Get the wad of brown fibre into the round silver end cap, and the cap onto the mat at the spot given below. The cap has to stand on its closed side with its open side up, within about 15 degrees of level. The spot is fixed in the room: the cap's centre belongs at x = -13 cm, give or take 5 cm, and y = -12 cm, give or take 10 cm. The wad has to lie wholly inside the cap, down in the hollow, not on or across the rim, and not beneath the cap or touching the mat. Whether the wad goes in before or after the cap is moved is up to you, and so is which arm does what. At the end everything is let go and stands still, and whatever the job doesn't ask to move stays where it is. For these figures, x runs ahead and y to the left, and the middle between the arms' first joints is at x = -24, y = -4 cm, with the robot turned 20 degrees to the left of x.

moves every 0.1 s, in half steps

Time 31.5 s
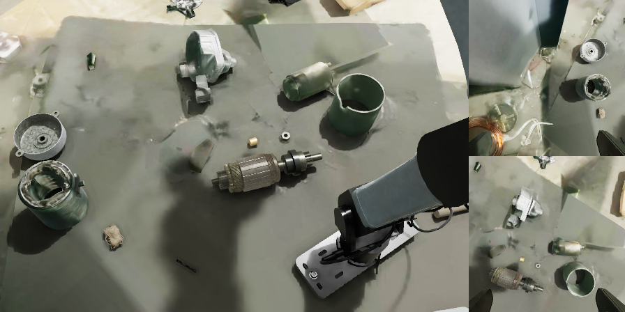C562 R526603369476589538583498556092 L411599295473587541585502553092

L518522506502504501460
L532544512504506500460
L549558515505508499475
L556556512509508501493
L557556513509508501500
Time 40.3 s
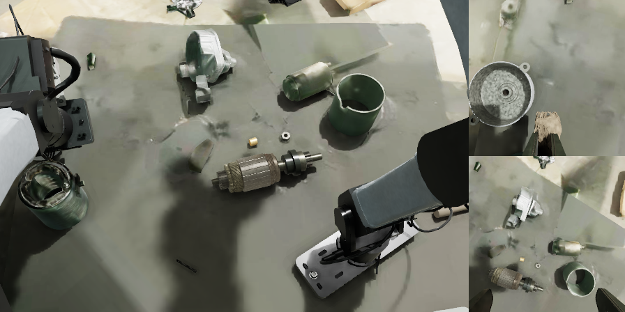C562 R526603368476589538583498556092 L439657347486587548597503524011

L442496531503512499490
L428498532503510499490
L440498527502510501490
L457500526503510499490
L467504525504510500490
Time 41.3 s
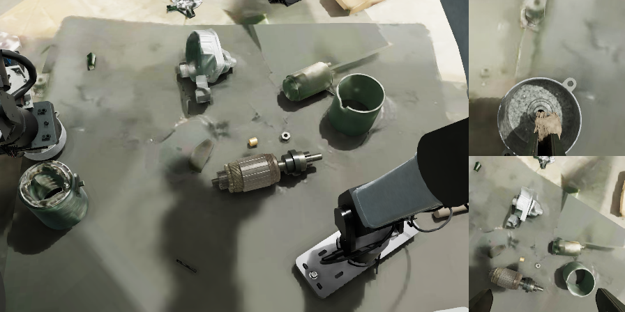C562 R526603368476589538583498556092 L424665350489589544598502521011

L476494525509504501490
L476494525508504502490
L479490525508504502490
L484486523508504502490
L486482524511504502490
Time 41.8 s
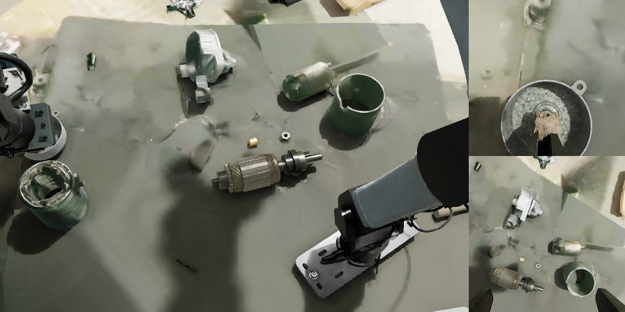C562 R526603368476589538583498556092 L423666350489589544598502521011

L486482524511504502490
L487484522509504501490
L488484521508504502490
L490486517506504501490
L496492511
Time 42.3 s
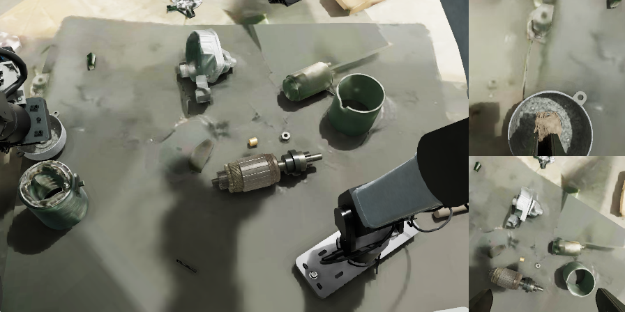C562 R526603368476589538583498556092 L421664353489587547598502519011

L497498505
hold
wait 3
L506512497497498498490
L511526493490498497490
L512540491487498495490
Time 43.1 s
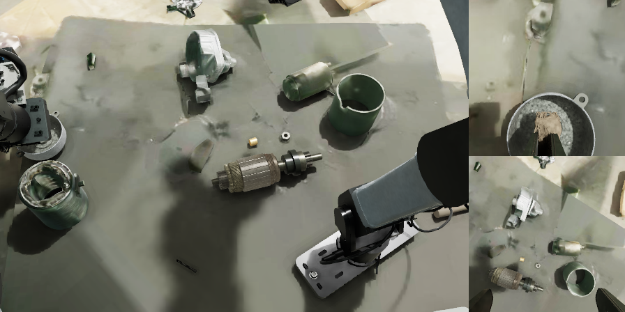C562 R526603368476589538583498556092 L421666353490588546598502518011

L511546490487500495490
L509532489489498496490
L510518492492498498490
L510506494497500498516
L507502495498498499516
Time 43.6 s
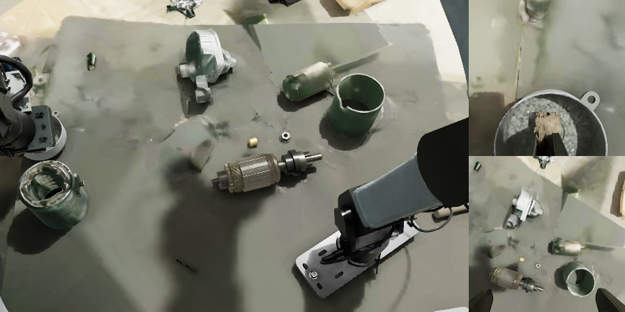C562 R526603368476589538583498556092 L422671352491590542598501518020

L507502495498498499513
L509502496
L506502494
L503502495
L503478495
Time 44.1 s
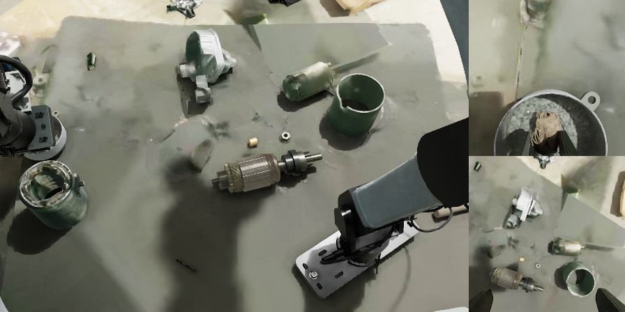C562 R526603368476589538583498556092 L422671351492591541598500519027

L503454495
L504440505488500500500
L504430516484500500500
L514446527479502500500
L523482525472500500500
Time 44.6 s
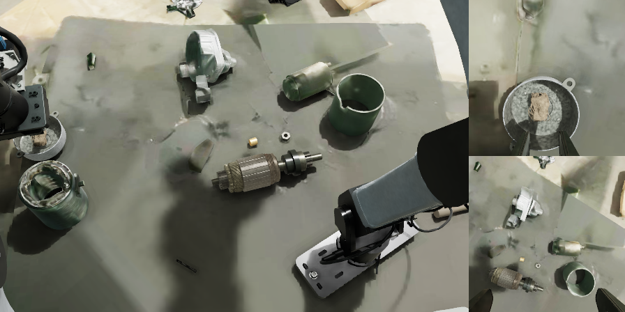C562 R526603368476589538583498556092 L425661350496596527598499519027

L528508516469500498500
L523510516472500500500
L516504516478498501500
L505500515489498503500
L505502512492498502500
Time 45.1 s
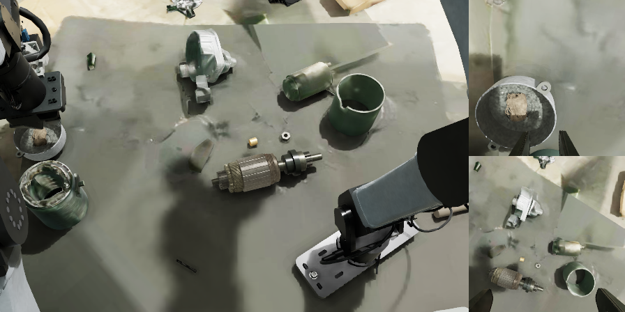C562 R526603368476589538583498556092 L430662353500600510598498518027

L508504507487498502500
L513506510483500502500
L516508512483500502500
L510508511487500502500
L502506508
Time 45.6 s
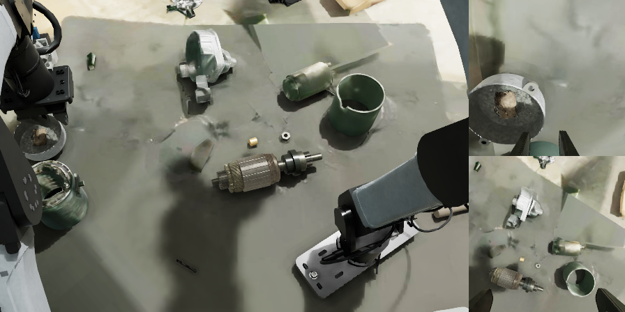C562 R526603368476589538583498556092 L433662353502600499598499519027

L499504506
L498504503
L499504502
L498506499
L500504500
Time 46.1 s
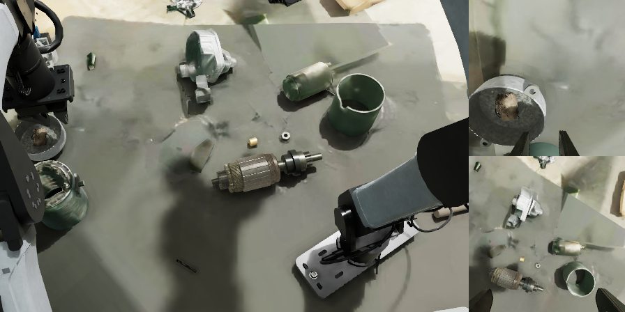C562 R526603368476589538583498556092 L432663354500600498598500519027

hold
hold
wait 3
L501512498
L504522498
L506530494
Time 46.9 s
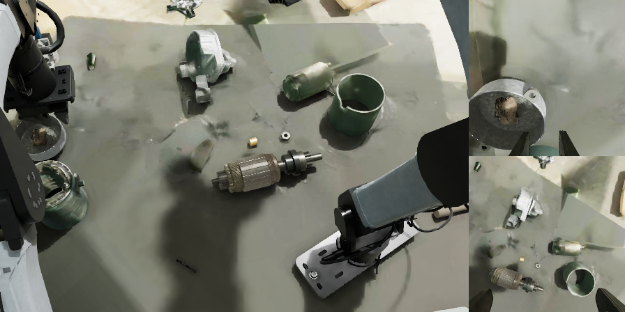C562 R526603368476589538583498556092 L432664354500600499598500519027

L506532490
L505526491
L503524490
L502522492
L503522490
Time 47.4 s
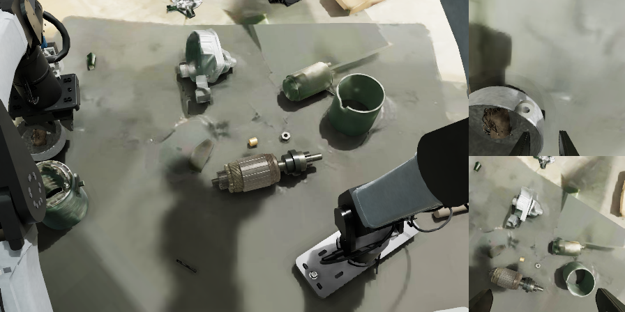C562 R526603368476589538583498556092 L433669354500600498598500519027

L502518492
L502514492
L502510492500500500494
L502508492498500499494
L503506490
